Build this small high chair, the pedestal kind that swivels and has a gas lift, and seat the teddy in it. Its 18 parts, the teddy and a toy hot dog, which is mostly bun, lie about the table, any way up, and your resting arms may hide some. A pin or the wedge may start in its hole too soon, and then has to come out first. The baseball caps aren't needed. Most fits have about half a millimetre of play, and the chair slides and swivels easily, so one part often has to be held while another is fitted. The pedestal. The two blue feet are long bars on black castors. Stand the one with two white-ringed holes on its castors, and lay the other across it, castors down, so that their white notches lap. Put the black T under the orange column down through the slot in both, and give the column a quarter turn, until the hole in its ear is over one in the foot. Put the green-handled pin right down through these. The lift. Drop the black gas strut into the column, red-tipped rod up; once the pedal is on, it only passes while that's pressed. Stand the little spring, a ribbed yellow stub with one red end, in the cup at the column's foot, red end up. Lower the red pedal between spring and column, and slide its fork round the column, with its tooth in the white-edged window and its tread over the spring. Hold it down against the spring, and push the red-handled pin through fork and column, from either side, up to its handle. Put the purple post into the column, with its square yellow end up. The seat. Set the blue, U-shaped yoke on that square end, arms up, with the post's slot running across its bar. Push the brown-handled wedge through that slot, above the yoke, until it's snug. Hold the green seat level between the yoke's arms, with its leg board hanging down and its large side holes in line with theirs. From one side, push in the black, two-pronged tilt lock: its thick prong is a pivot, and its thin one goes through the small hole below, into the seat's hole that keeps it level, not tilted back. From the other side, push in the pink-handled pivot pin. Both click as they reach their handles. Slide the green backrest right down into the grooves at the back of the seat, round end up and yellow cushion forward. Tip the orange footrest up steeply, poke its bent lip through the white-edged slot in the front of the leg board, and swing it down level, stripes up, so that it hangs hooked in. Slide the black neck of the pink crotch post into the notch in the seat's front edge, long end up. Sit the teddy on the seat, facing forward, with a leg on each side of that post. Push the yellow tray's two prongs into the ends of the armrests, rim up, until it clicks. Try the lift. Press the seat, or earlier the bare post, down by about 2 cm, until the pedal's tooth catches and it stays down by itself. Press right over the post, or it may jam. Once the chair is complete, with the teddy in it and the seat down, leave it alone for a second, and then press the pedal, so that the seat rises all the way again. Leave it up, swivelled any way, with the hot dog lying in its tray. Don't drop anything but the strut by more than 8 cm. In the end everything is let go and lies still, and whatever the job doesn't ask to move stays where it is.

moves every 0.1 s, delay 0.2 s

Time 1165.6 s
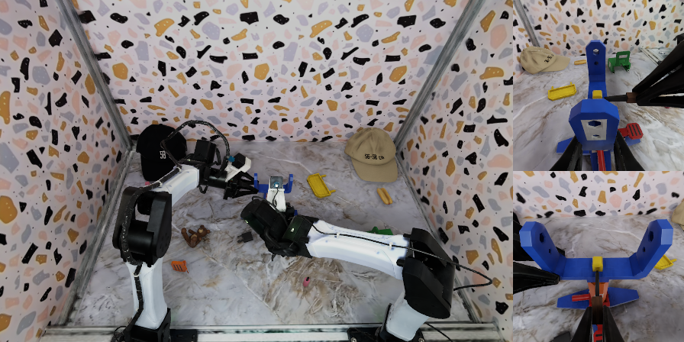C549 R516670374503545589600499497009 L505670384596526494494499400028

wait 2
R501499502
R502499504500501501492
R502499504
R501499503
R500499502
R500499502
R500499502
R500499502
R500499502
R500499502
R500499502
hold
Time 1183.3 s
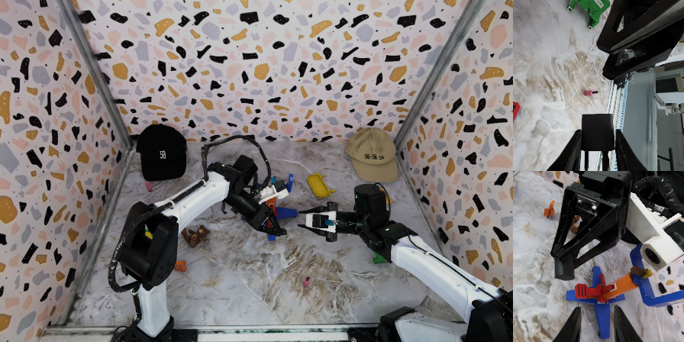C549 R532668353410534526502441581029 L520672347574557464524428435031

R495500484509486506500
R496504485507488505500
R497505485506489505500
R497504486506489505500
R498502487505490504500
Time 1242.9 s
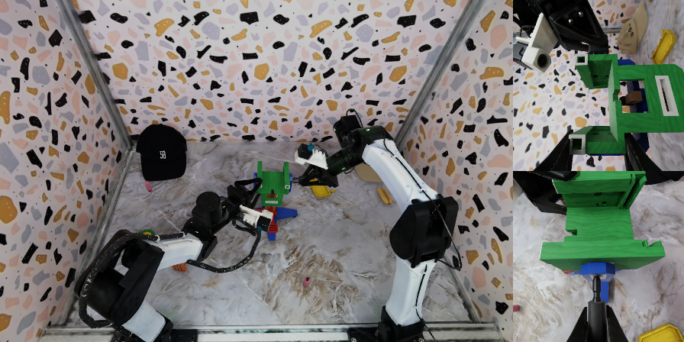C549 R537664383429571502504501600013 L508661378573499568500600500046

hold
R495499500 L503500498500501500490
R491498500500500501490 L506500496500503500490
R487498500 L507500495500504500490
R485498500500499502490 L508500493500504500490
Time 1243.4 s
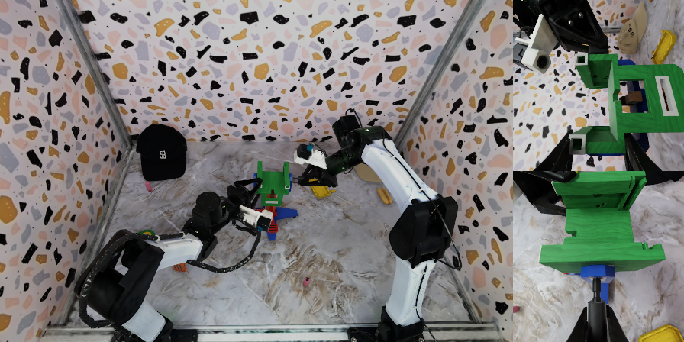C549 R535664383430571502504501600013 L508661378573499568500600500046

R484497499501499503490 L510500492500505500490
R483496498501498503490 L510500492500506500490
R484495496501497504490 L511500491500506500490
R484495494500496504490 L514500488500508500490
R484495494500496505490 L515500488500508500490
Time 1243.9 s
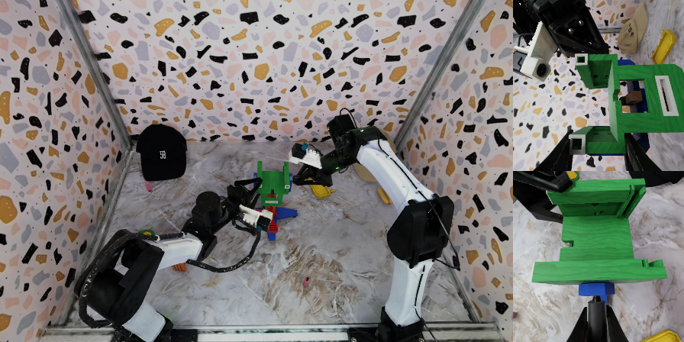C549 R533664384430571504505500600013 L507661378573499568500600500046

R484495494500496505490 L515500488500508500490
R484495494500496505490 L515500487500508500490
R484495494500496505490 L515500488500508500490
R487496495500497504490 L512500491500506500490
R490497496500497503490 L509500493500505500490
R492497498500498502490 L506500495500503500490
R494498498 L504500497500502500490
R494498498 L504500497
R496499498500499501490 L502500499500501500490
R498499499 L500501500500500500490
R499500500500500500490 L498501501500499500490
L498501501
L498501501
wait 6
R499500500500500501514
R500500500500500501513
R500500500500499501510
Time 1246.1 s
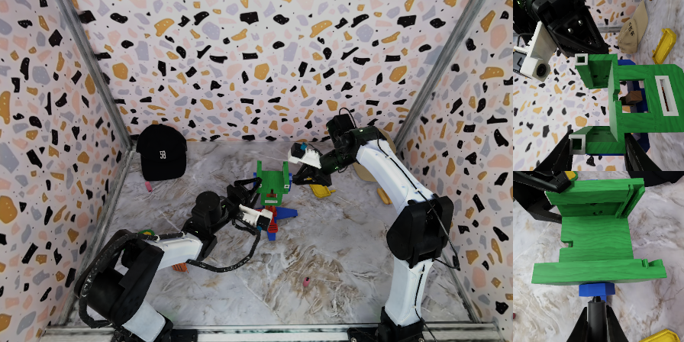C549 R533664384430571504506500600015 L507661379573499569500600500046

R507501501 L498501502
R508501501 L499501502
R507501501 L499500501
R513493499 L499500501
R520486499 L499501501
R526474499501502499500
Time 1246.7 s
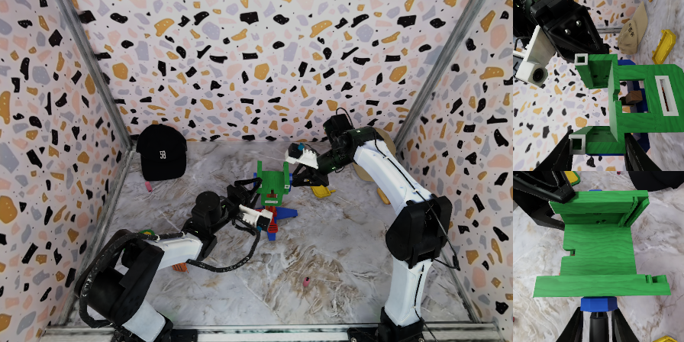C549 R531663384429570503504500600025 L508661378573499568500600501046

R528467497502502498500
R518471492500508494500
R508476487498514489500
R502487486495521486500
R501484487497525484500
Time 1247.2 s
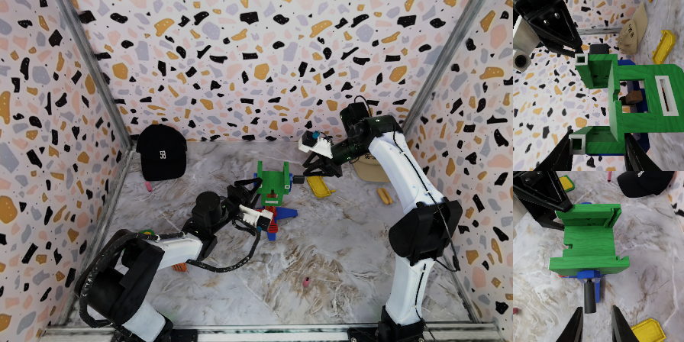C549 R538653386430571509510498599025 L508661378573499568500600501046

R502482490499528484540
R506485494499531485540
R507487499501533486530
R508487502503534488510
R508484504505534490505
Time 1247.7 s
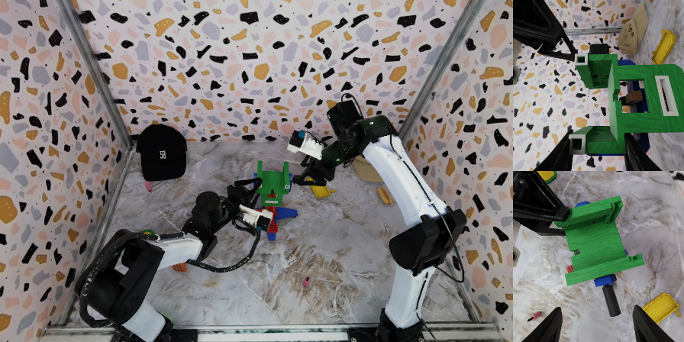C549 R534651380446582517535503594069 L508661378573499568500600501046

R509482504507535492500
R509482505508535494500
R509482505510535496500
R509481506511535498500
R509480507512535499500
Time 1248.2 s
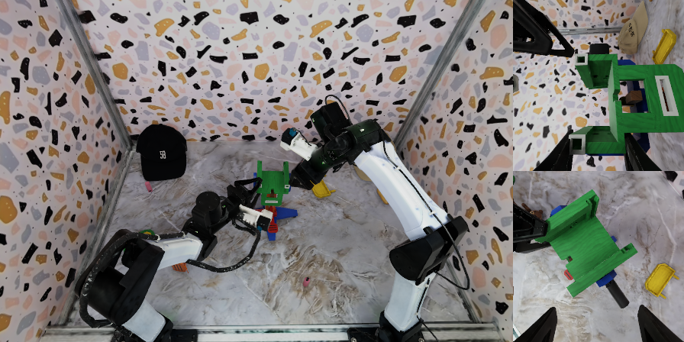C549 R531650379463587533564498577074 L507661378573499568500600501046

R508478508513535501500
R509478508514535502500
R510478507515535504500
R510477507517535505500
R510478507518535507500
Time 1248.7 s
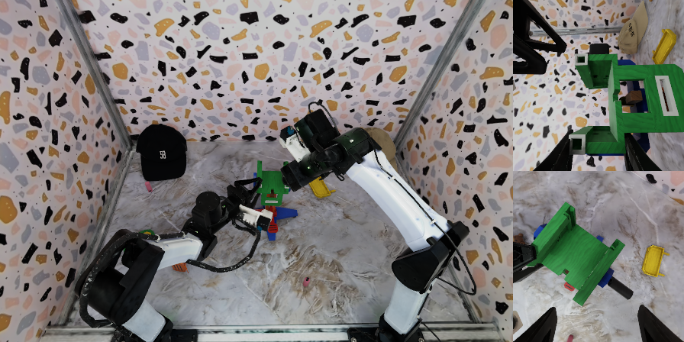C549 R529648379479584549587494548074 L507661378573499569500600501046

R509478508519535509500
R509484509519534510500
R509488511519534510500
R512493512517528508500
R513494513515521506500
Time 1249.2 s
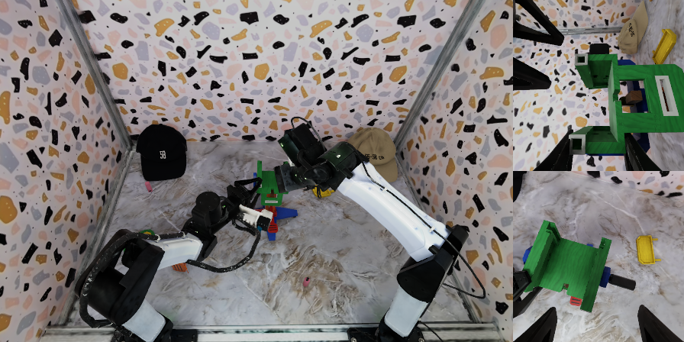C549 R528650378491579561598495520074 L507661378573499569501600501046

R515493513513516504500
R514489511512512503500
R513486510511510502500
R512486509511509502500
R512487508510508501500
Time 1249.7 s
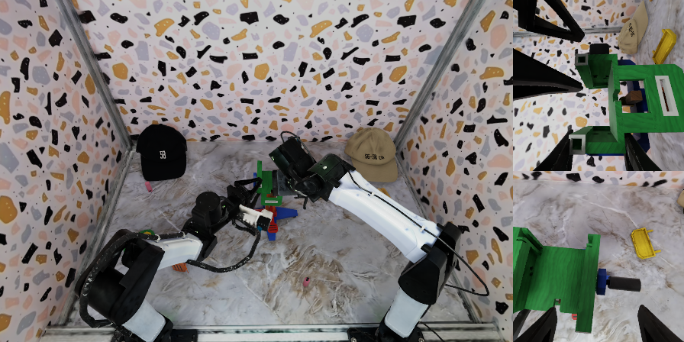C549 R529656380498577564600498507074 L507661378573499569501600501046

R513488507510508500500
R513488507510508500500
R512486507510507500500
R512484507510507500500
R512481506510506500500
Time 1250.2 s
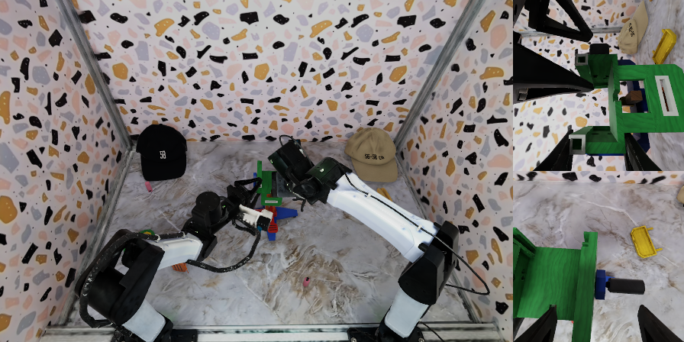C549 R529659381499576564600498504074 L507661378573499569501600501046

R512480506510506500500
R512481505509506500500
R512481505509506500500
R511483505508505500500
R509487504507504499500
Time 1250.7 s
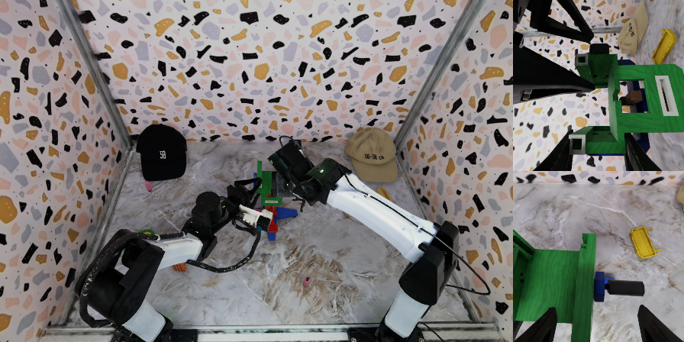C549 R530657381500574567600499502074 L508661378573499568501600501046

R506494504504503499500
R503499503502502498500
R501502501
R500502500
R499503500
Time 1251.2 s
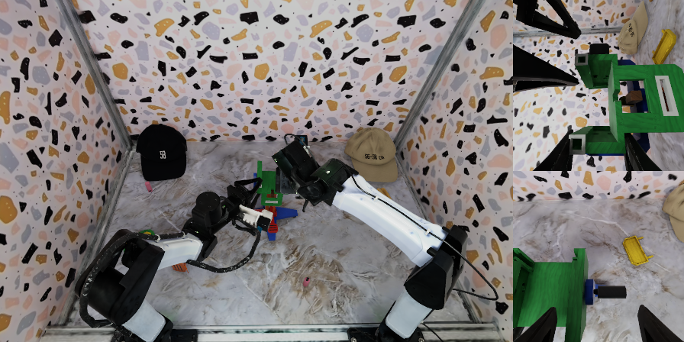C549 R532653382503570572600498498074 L508661378573499568500600501046

R499503500
R499503500
R499503500
R499503500
R499503500
R499503500
R499503500
R499508505
R499512509
R499515511500499500500
R500515512
R499510509
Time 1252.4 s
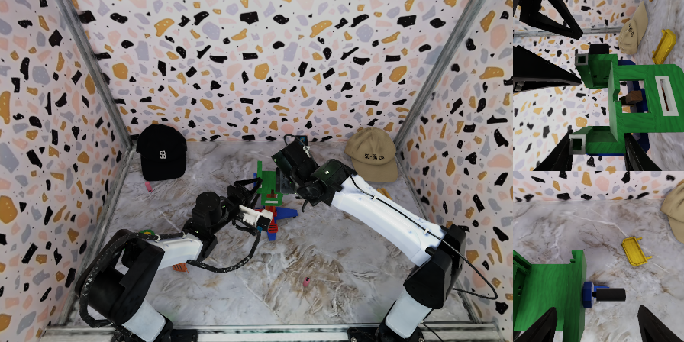C549 R533656384504570571600498497074 L508661378573499568500600501046

R497506509
R496505509
R497507509
R498510509
R498509508
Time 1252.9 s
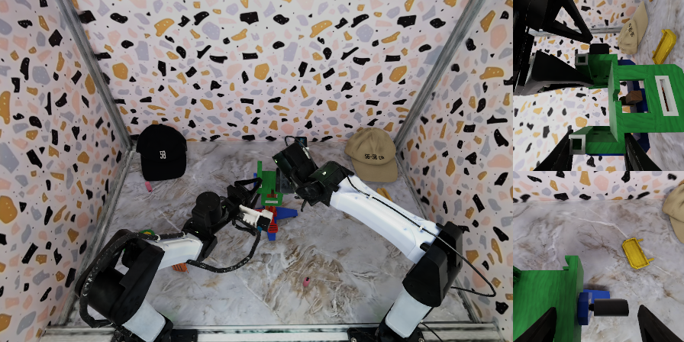C549 R533658386503569572600498497074 L508661378573499568500600501046

R498507506
R498504505
R498503503
R498503503
R498503502
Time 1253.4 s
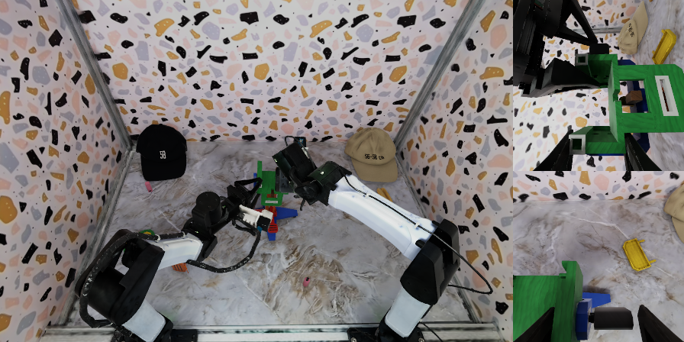C549 R533660388503569572600498497074 L508661378573499568500600501046

R498503502
R499503502
R499502501
hold
hold
hold
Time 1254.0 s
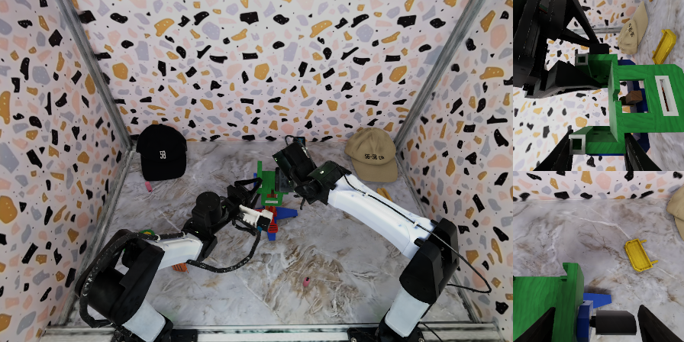C549 R532661389502570572600498499074 L508661378573499568500600501046

hold
R500500500500501500495
R500500500500501500495
R500500500500501501491
R500499500501500501491
R500498500501500501491
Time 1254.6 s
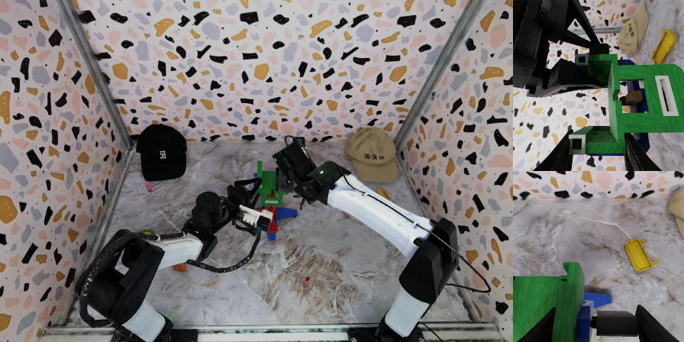C549 R532661389502570571600498499067 L508661378573499568500600501046

R500498499501500501491
R500498499500500501491
R500498499500500501491
R500498499500501501495
R500498499500501502495
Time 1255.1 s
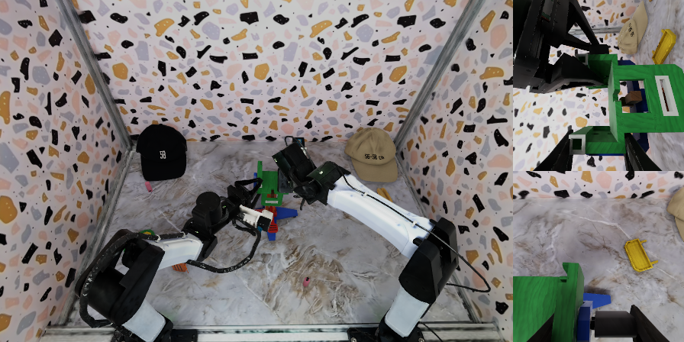C549 R532661389503570572600497499059 L508661378573499569500600501046

R500498499500501502495
R500498499500501502506
R500498499
R500498499
R500498499
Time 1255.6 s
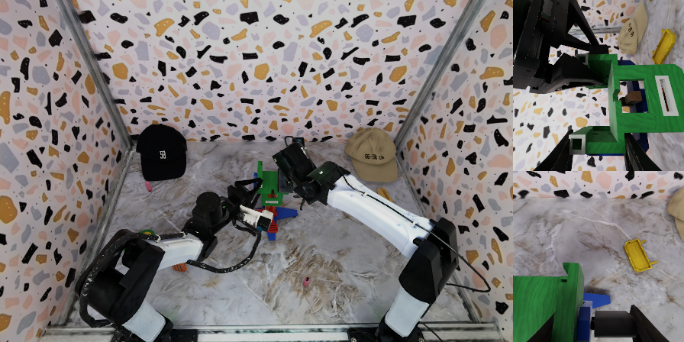C549 R533661389503570571600497499059 L508661378573499568500600501046

R500498499
R500498500
R499498500
R499498500
R499497500
R499497501
R499497501
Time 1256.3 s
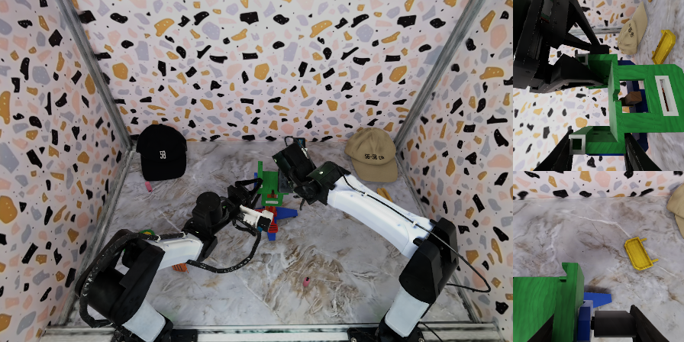C549 R533662388503570571600499498058 L508661378573499568500600501046

R500497501
R500497501
R500497501501499499506
R500497501
R500497501
R500498501501499499490
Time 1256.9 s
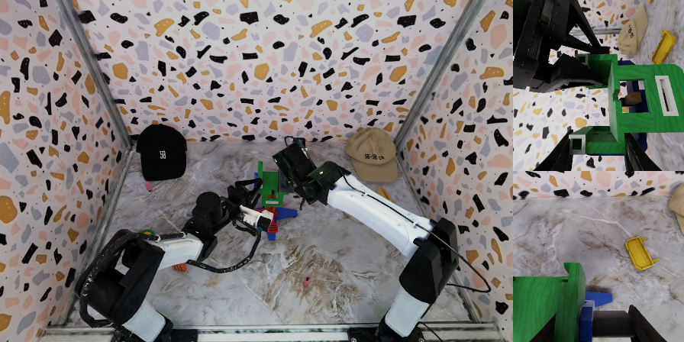C549 R532662388502570571600499498056 L508661378573499568500600500046

R500497501
R501498501
R500498501
R500498501
R500498501
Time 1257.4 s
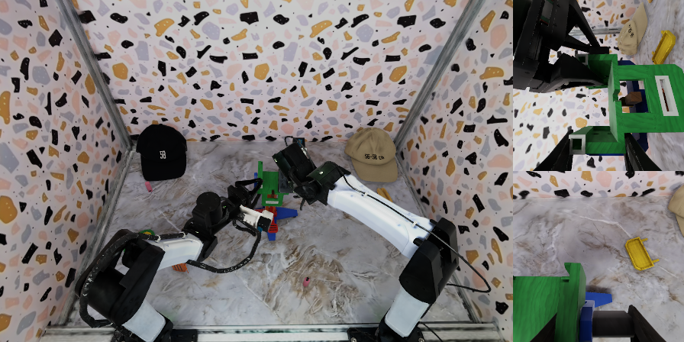C549 R532662388502570571600498499055 L508661378573499568500600501046

R500498500
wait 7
R500499500501500500521
R500499500501500500521
R501500500500500500514
R501505500
R501508500498501497500
R501508499498501498500
